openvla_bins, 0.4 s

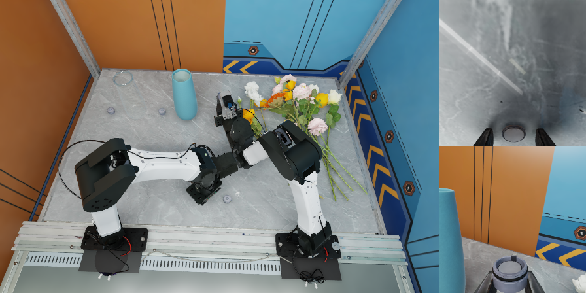R 8 -173 895, -29 -89 35, 96 -29 6, 25. L -49 170 855, -1 51 86, 72 -59 36, 37. Camera 837, 2 -51 -86

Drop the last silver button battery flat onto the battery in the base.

128 128 128 128 128 128 0 128 128 128 127 127 128 29
